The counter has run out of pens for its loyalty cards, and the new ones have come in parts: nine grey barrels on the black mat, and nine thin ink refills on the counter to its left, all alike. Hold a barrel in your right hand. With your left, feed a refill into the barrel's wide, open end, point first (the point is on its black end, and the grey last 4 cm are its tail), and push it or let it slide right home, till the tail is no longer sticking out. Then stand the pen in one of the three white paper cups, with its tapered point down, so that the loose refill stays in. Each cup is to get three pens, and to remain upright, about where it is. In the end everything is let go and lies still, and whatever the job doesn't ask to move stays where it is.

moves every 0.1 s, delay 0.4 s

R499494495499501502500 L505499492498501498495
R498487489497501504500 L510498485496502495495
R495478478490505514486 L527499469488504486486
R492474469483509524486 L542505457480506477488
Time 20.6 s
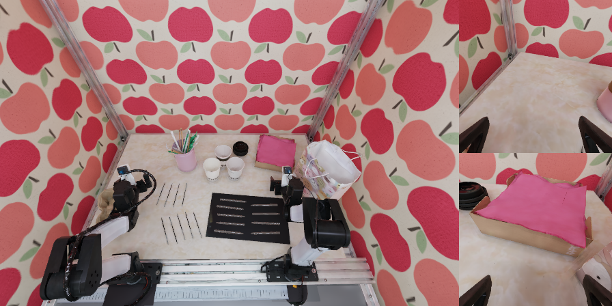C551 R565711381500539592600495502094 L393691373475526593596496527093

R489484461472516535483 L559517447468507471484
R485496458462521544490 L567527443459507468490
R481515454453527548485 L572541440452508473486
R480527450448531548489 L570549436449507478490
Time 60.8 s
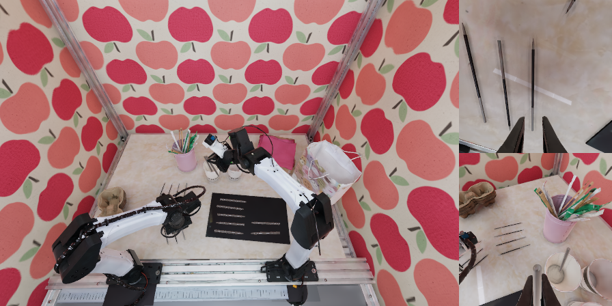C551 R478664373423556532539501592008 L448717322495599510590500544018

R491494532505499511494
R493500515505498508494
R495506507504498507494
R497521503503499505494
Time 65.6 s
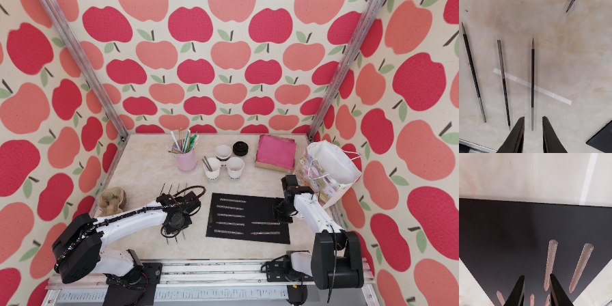C551 R551717331481598504495503400024 L448717322495599510590500544018

hold
hold
hold
R499499502
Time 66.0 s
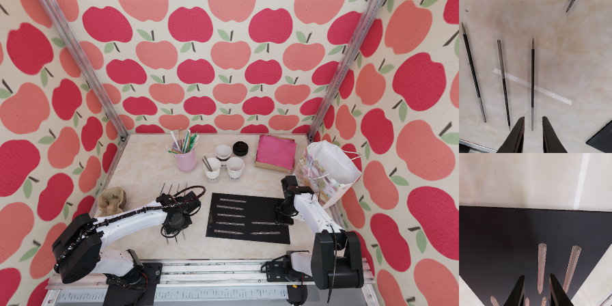C551 R552717329483598500495499400024 L448717322495599510590500544018

hold
hold
hold
R501503499 L499503500
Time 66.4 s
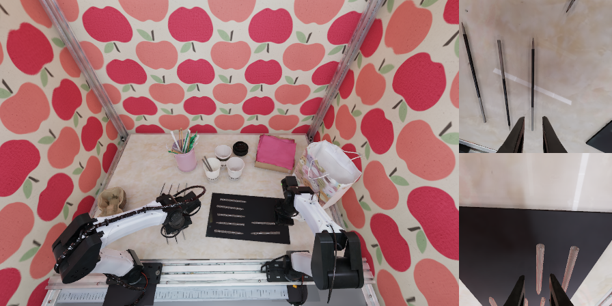C551 R552717328483598500495499400024 L448717322495599510590500544018

R502506498 L498507500
R503510497 L498513500
R503513500 L500516502
R502513502 L503516504
R501512505 L504514505502501497500
R500509506 L505509506502501497500
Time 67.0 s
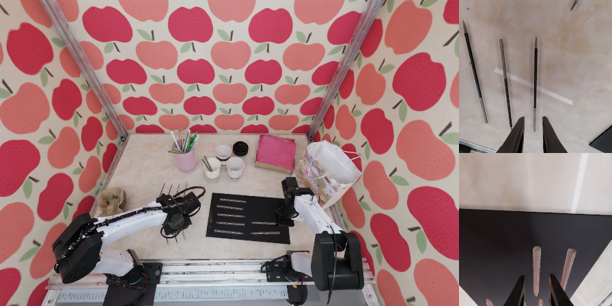C551 R552718327483598499496498400024 L447718321494599509590501544018

R500507506 L505506506502501497500
R500505505 L505503506502501498500
R500504504 L504502504
R500503503 L503502504
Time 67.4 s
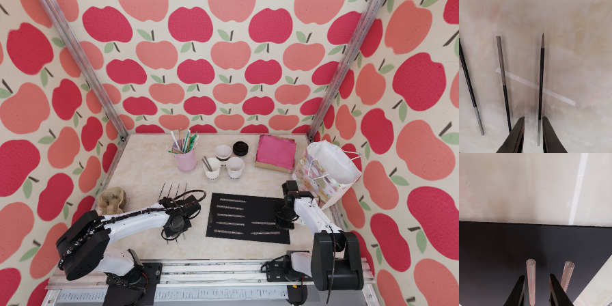C551 R553722326483598500496499400024 L446723320493599508590503544018

R500503502 L503502504
R500503501499501500487 L503502504
R500502501500501500487 L503502504
R500501501500501500482 L503502504
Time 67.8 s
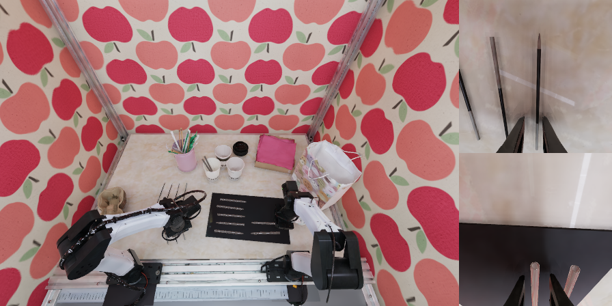C551 R553723327483598501496500400024 L447724321494599508590502544018

R500501500500501500489 L502502504
R500500500500500500494 L502503504501500498490
R500500500500500500494 L503503504501500498490
R500500500500500500494 L504503505502500498486
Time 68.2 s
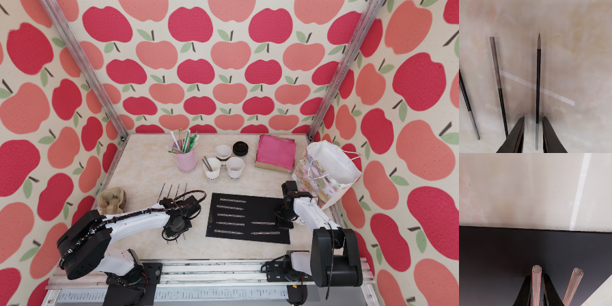C551 R553723327483598501496500400010 L447724321494599508590502544018

L506503505502500497492
L508503506502500496500
L509503506502500495500
L509503506502500495500
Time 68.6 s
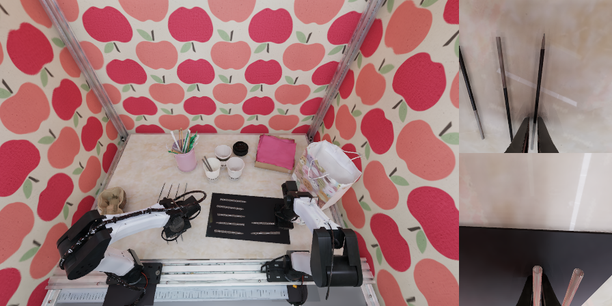C551 R553723327483598501496500400008 L446724320492599508590504543005

L509503506502500495499
L509503506502500496499
L509503506502500496499
L509503506502500496499
L509503506502500495499
R499492501502494502494 L509500506502500495499
R498485501504488503494 L510496506502500495499
R493468502509473507494 L512488506500500494499
R488452505515459509494 L515480506499499492499
R481444509520447511494 L518467506497499489499
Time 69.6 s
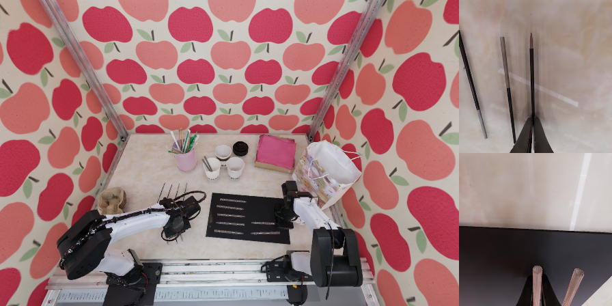C551 R553723327483598501496500400008 L445724320491599507590505543002

R476446506522440511494 L517458503494498489499
R470454503522436511494 L516451498490498486499
R465458502524434511494 L517448493487498484499
R461462505526433511494 L518448489484498482499
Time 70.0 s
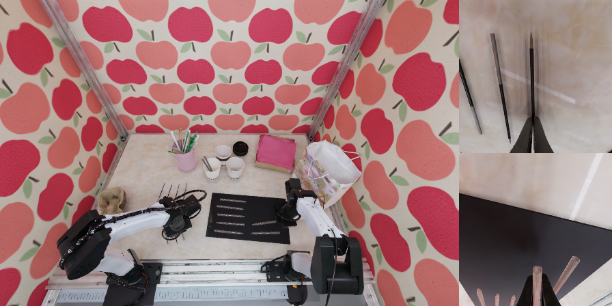C551 R552716328478597505520509402008 L448722321495600506590502543002

R459465507529433511494 L520447486483499481499
R457469509530434512494 L524448485483500479499
R455472511531435513494 L526448484483501479499
R453475512533435514494 L528449484483503478499
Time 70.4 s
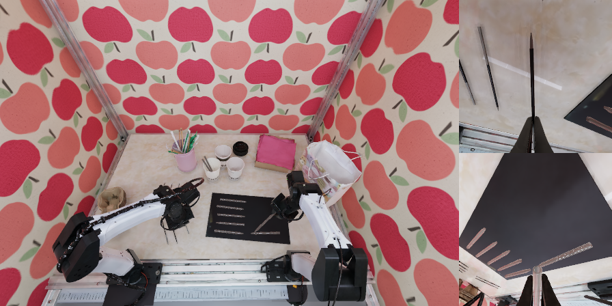C551 R545703331465593508568531433008 L454709323509600499588492547002

R452476513535436515494 L529450485483503477499
R451478514538437517494 L530452486483504476499
R450478516540439519494 L532451486483504475499
R449480517542440521494 L533451488484504473499
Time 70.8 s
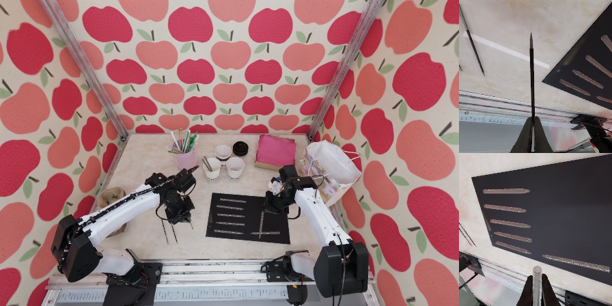C551 R533697332453588503588547495008 L462695321528595486585482549002

R448480516543441523494 L533452489484504471499
R448482516545442524494 L530456492485504471499
R448482515546443526494 L529458495486504471499
R450483513548445528494 L526464499488504473499
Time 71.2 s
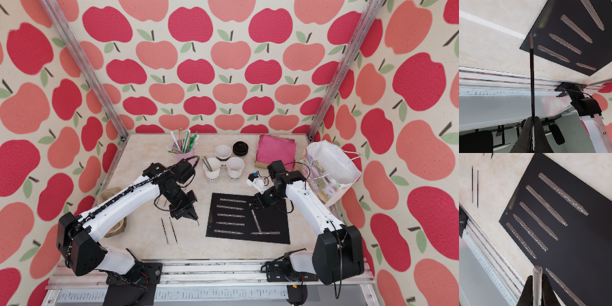C551 R521695334443582495566549557008 L470683319547584472582471550002

R451483512549446530494 L524468503490503474499
R453483509550448531494 L520476507493502478499
R455483508550450532494 L516481510496501481499
R459480504545456531494 L512485511498501485499
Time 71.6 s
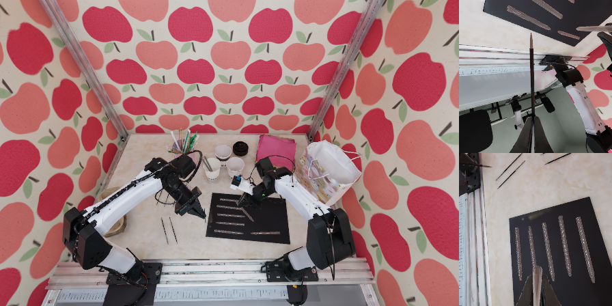C551 R508696337433574488514528595008 L478674317563567460576461552002

R462478500540462529494 L509489510499500488499
R470476497529473523494 L507490509500500490499
R476476496520481517494 L506489507500500491499
R484478498511489513494 L504489505500500492499
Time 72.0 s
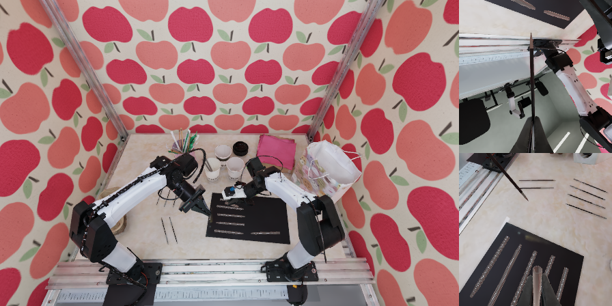C551 R497697339425564481464485592008 L483672318570554453570455555002

R488481499506493510494 L504489504500500493499
R490483499503495508494 L503488504500500494499
R491484499502496507494 L503488503500500494499
R491484500502497507494 L503488503500500494499
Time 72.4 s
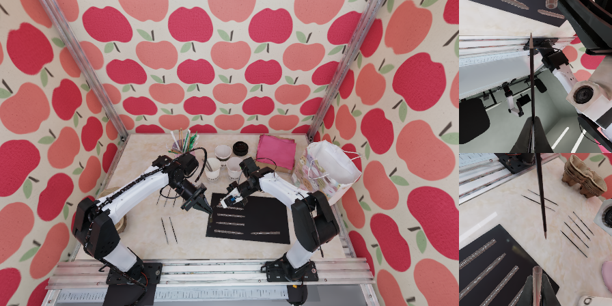C551 R490695339421557477447456573008 L484673320572551453569452555002

R491484499501497507494 L503489502500500495499
R493487499501497506494 L502491502500500496499
R495491499500498504494 L501495501
R498495499 L500498500
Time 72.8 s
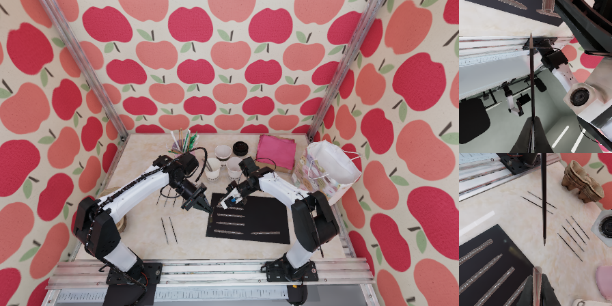C551 R490695339421556477446453570008 L484672321573549453568451555002

R499499499
hold
hold
hold
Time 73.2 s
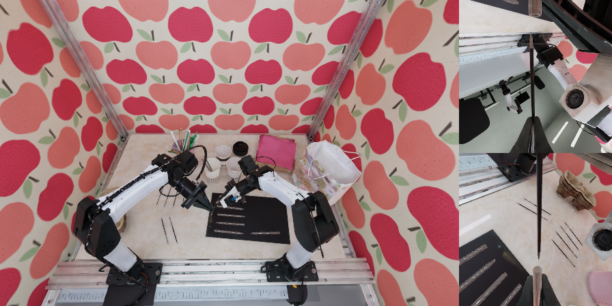C551 R488691339418552475447449568008 L485670321575546453566448554002

hold
R499499497
R498496494
R498494493
R500492493
R502491494
R502490494
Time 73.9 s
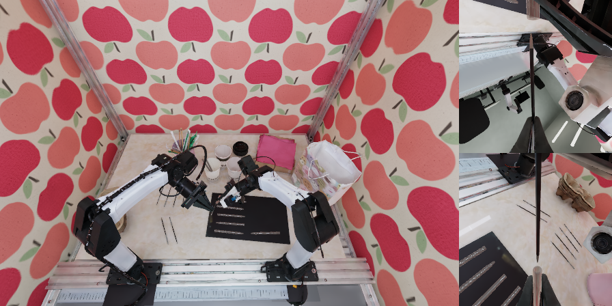C551 R487691338418551474447449568008 L485670321575546453566448554002

R502493495
R503496496
R503498497
R503498497
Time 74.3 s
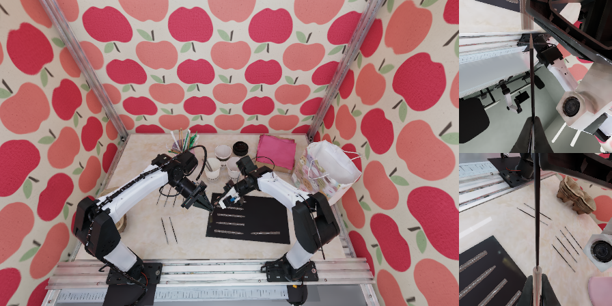C551 R486689336418551474447449568008 L485670321575546453566448555002

R503498497
R503498498
R503499498
R503501498
R502502498
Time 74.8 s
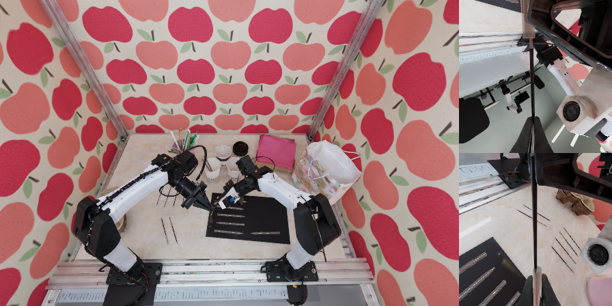C551 R486688336418551474447449568008 L485670321575546453566448555002

R502502498
R501501499
hold
hold
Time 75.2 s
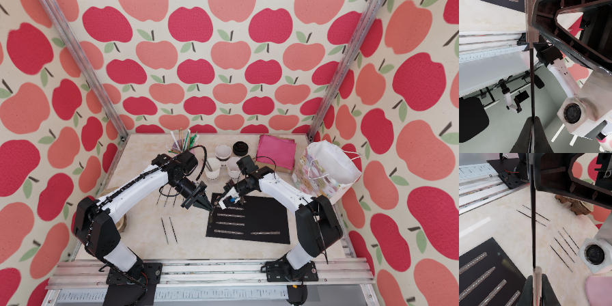C551 R486687336418551475447449568008 L485669321575546453566449555002

hold
hold
hold
hold
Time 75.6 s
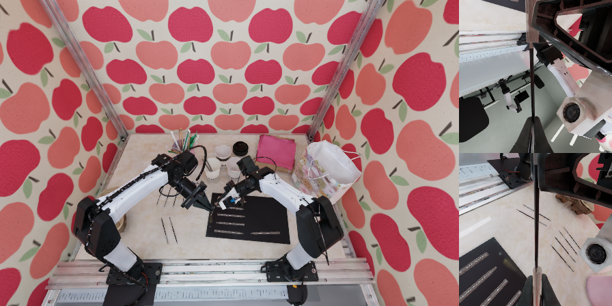C551 R487688335418552475447449568008 L485669321575546453566449555002

R500501499
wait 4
R499499499
R499498498
R499497498 L501502502
R499498499 L501505504
L501510508
L502515512
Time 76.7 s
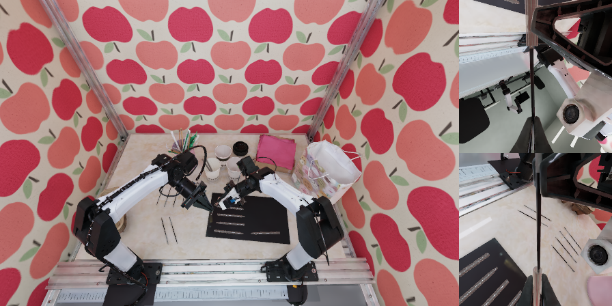C551 R487688335418552475447450568008 L485670321575547453566449555002

L501519516
L501520518
L501518517
L501516515
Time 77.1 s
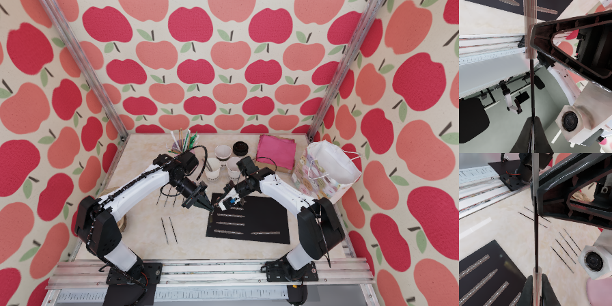C551 R486687334418551475447449568008 L485671322575547453566449555002

L501511512502500499514
L500507509501500499505
L499503506501500499507
L498501505
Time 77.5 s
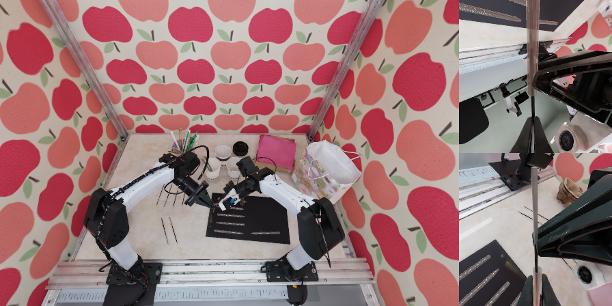C551 R486687334418552474447450568008 L486678327575546452566450555002

L495497507503501499508
L491494509504501499500
R500498502 L482491511513506498506
R501496503 L474491511520511497500
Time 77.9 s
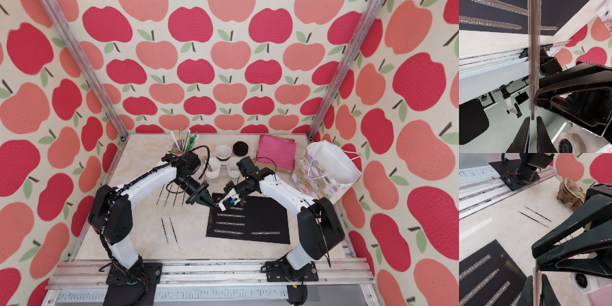C551 R486687334418552475447450568008 L486680329575546452566450555009

R501485512497508497494 L467496507533520495500
R500474522494514494494 L463502502542528495500
R496460543488529491494 L459512496548535496500
R494453557482540489494 L456513493553540495500
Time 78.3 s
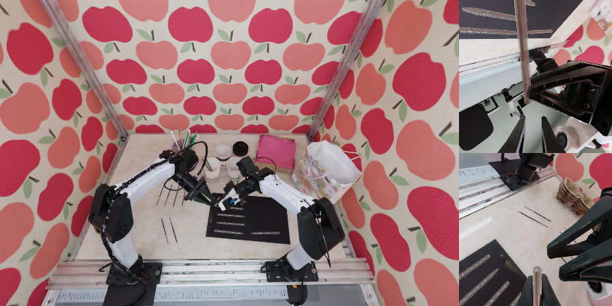C551 R486687334418552475447450568008 L483678333575548455566443549017

R490457568475551491494 L452516490554544495500
R487464575470558494494 L449521487553547497500
R485478574467559501494 L449528487550551499500
R484485571469558506494 L450533489549554501500
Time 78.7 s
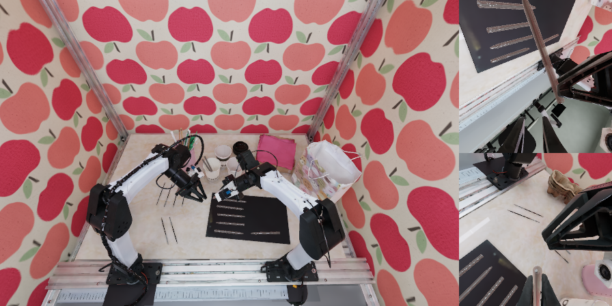C551 R485679341418555484456456578008 L474680336568562460569428507018

R487489555476546509494 L452537492546558502500
R489485545485536510494 L453538494545560503500
R493484532493523508494 L457539496541563504500
R494486524499514506494 L459539497538564505500
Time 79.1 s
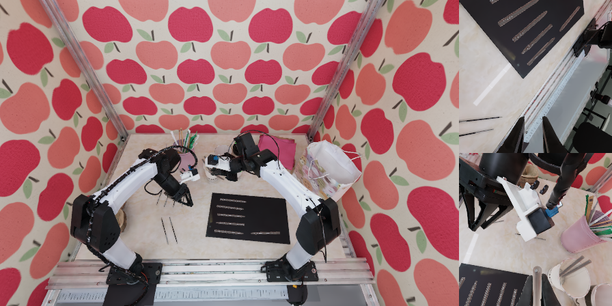C551 R481667360420558512501482598008 L460686332554577468556438446018

R494488518502508504494 L464539500534566506500
R494490515504504503494 L468539501530567507500
R494490513505503502494 L475537504526566508500
R494490513506502502494 L481535504523565508500
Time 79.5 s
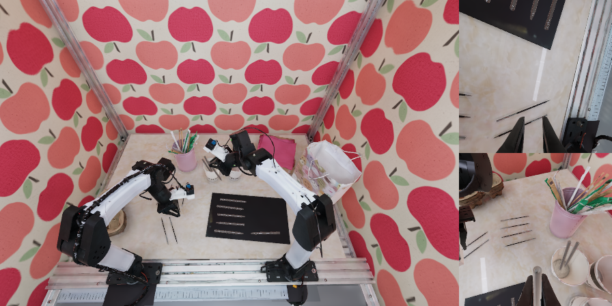C551 R480667369423559527534502594008 L447698328536590475514468406018

R495491511505501502494 L487527506518553507500
R497494507504500501494 L490520506514541506500
R498496504 L493511507510526504500
L495506504506515503500
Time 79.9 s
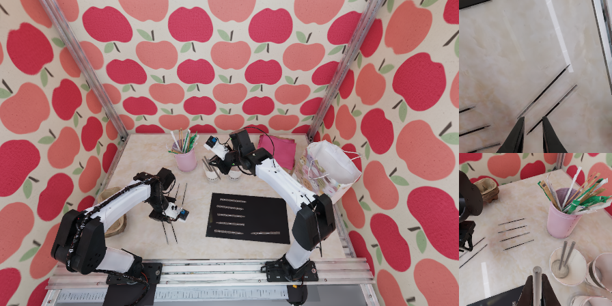C551 R479666371424558529539504592008 L438711326517597482456492410018

L496502501503508502500
L496501498501505502500
L496501496500504501500
L496501496500503501500
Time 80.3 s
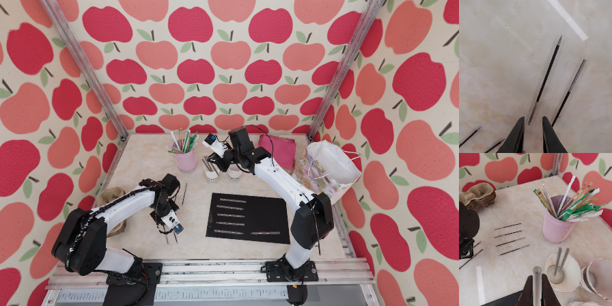C551 R478664373423556532539501592008 L436717327508599490426499432018

L497501496
L498500498
hold
hold
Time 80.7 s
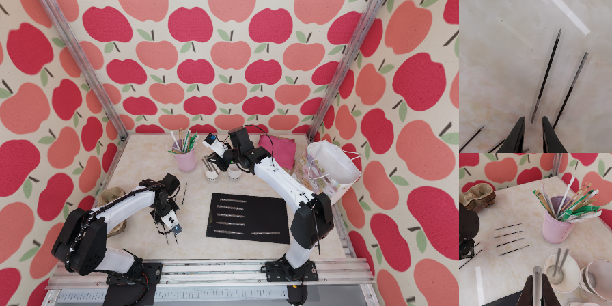C551 R478664374423555532539501592008 L436717328507599491423500436018

hold
hold
R496500507502500503494
R491499516504500506494
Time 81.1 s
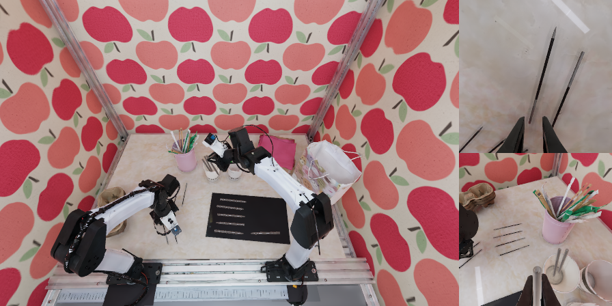C551 R478663374423555532539500592008 L435717327506599492422499437018

R485498528508500510494
R481498535511499513494
R483498530510499513494
R488498524509499512494
R495506514506499509494
R498517506503499506494
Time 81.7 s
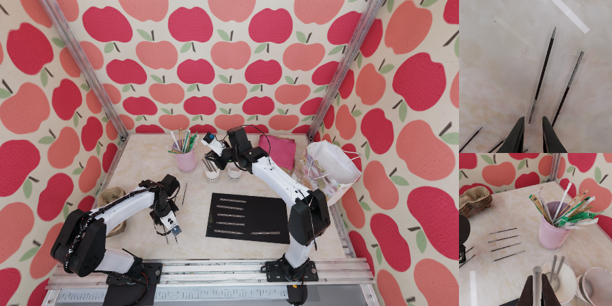C551 R475665378421551535539497592008 L435717327506599492422499437018

R501535502500499503494
R501546501
R502551501
R502552501
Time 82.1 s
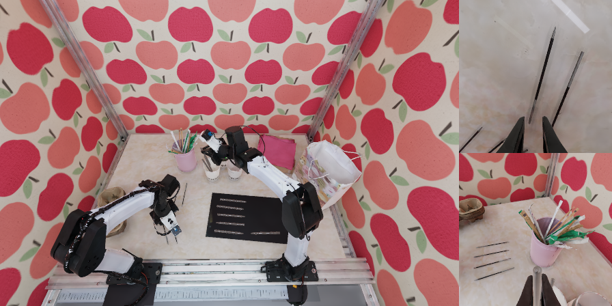C551 R470665386417540538539492592008 L435717327506599492422499437018

R502542501500500503494
R502533501501500504494
R502520501502500504494
R502513500501500504494
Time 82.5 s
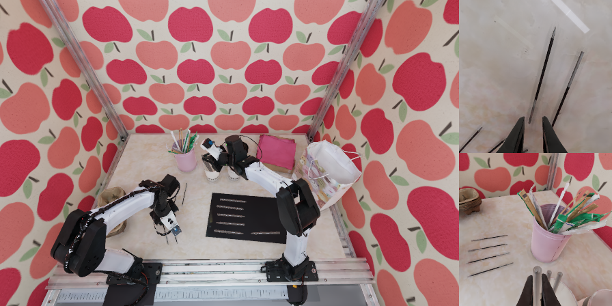C551 R470679386417541537538493592008 L435717327506599492422499437018

R503507500
R504506499
R504507497498500501505
R505509497
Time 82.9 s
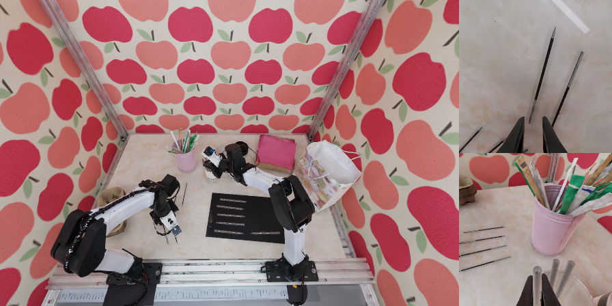C551 R470690386417541538538493592008 L435717327506599492422499437018

R505510497497500501514
R505510496497500501506
R509506495496501501500
R511500495496501500500
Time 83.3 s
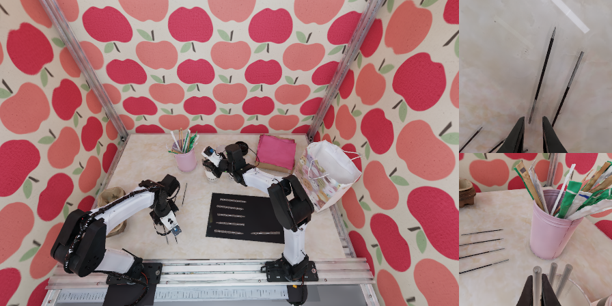C551 R470689387416538539538491592008 L435717327506599492422499437018

R522490489489506501506
R532480482481511501506
R547476469468520502505
R556474462459527502500
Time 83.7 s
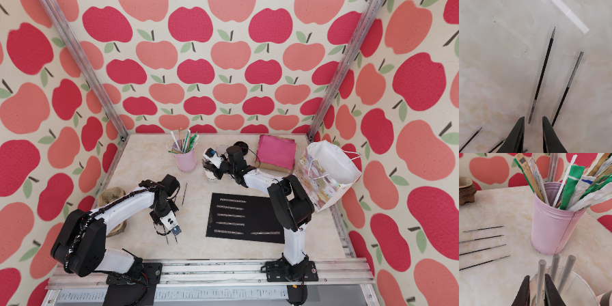C551 R471692386416539538539494592014 L435717327506599492422499437018

R565488452452534502500
R570504446446539500500
R574520439445542499500
R574526436446544499500
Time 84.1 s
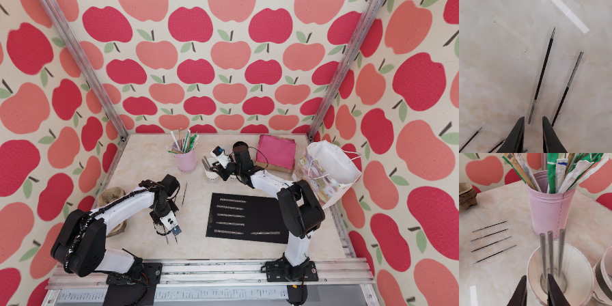C551 R481688381420546539549513586020 L435717327506599491422499437018

R574529432449545499500
R573529431451547499500
R571531430453549498500
R569534429454551498500
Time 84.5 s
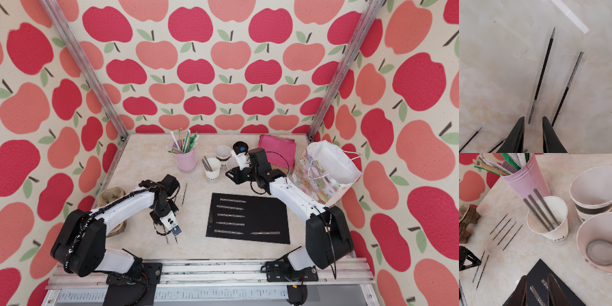C551 R501684367432561541573547550020 L435717327506599491422499437018

R566538429455553497505
R563540429456554497505
R556542433457556496500
R551543435457556496500
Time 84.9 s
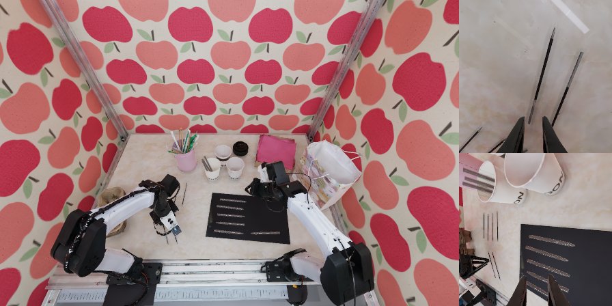C551 R522690349449577538580559489020 L435717327506599491422499437018

R542545443459554494500
R535545450460552493500
R524538461467541492500
R519530470474532492500
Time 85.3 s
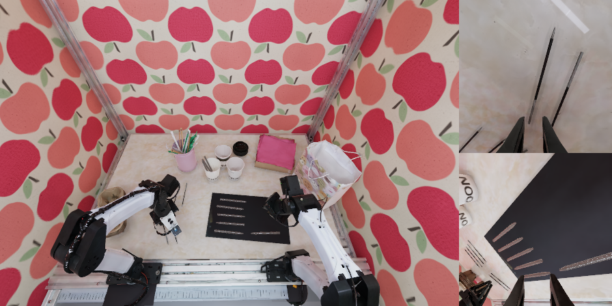C551 R540701332466590527556543429025 L435717327506599491422499437018

R513518479483519493500
R510509484490511494500
R508503487494505495500
R507502487494503496500
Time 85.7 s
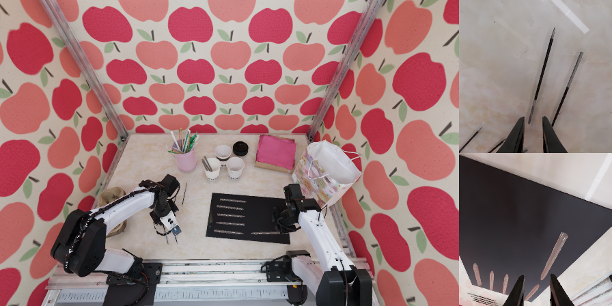C551 R548713322477597509516512402025 L435717327506599491422499437018

R507502486494501496500
R507502485494500496500
R506502486494500497500
R504501488495500498500
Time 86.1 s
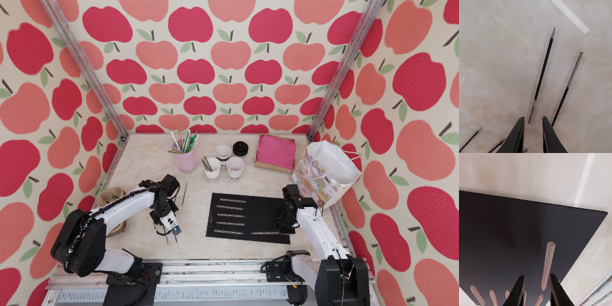C551 R550716321479598504503505400025 L435717327506599491422499437018

R502501491497500499500
R501500495
R500500498
hold
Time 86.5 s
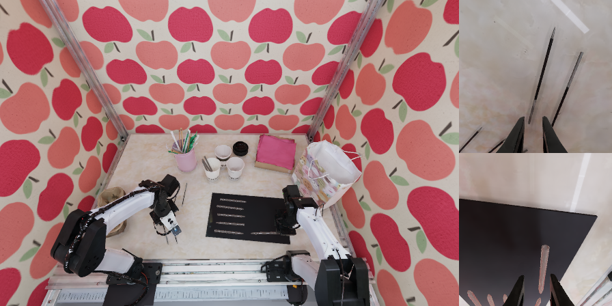C551 R551717319482598501502502400025 L435717327506599491422499437018

hold
hold
R499503501 L502503496500502500500
R499506501 L504507493500503500500
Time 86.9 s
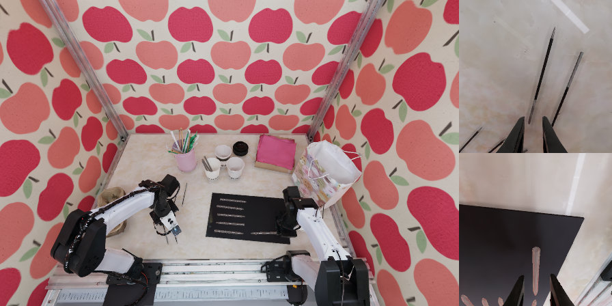C551 R551717317483598499502500400025 L435717327506599491422499437018

R499511502500501500500 L505513492500504500500
R499514503 L506516496501504500500
R499514505 L505516502503502499500
R499513506 L505516506503501499500
R499509507503501500500 L504513507
R499506507503501500500 L504510507
